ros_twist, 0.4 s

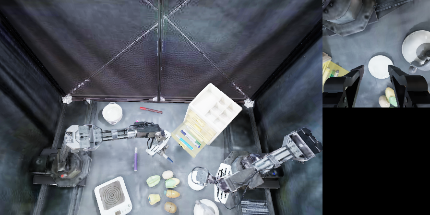R -82 -284 193, 11 -10 -99, -96 26 -13, 41. L 69 -26 88, -24 -13 -96, -76 64 10, 11. Camera -171 4 1134, 44 -2 -90, 2 -100 3

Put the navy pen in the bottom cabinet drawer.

right_twist: {linear: {x: 0.000, y: 0.000, z: 0.000}, angular: {x: 0.00, y: 0.00, z: 0.00}}
right_gripper: {position: 0.042}
left_twist: {linear: {x: 0.000, y: 0.001, z: 0.001}, angular: {x: 0.00, y: 0.00, z: 0.00}}
left_gripper: {position: 0.000}
